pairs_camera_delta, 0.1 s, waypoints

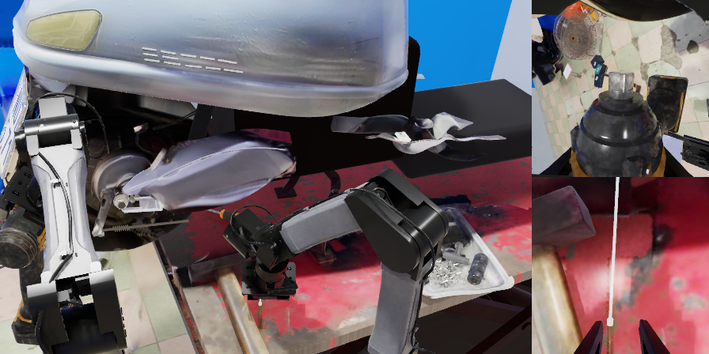R 2 234 1171, -5 48 87, 100 3 5, 35. L -382 75 933, -55 52 65, 82 48 31, 66. Camera 884, 0 -83 -56

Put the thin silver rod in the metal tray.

R: position x=-12 y=-25 z=+8 rotation rx=+5.5 ry=+0.3 rz=+3.0 grip=-1 | L: position x=-5 y=-7 z=+22 rotation rx=-4.2 ry=+3.1 rz=-0.8 grip=-41
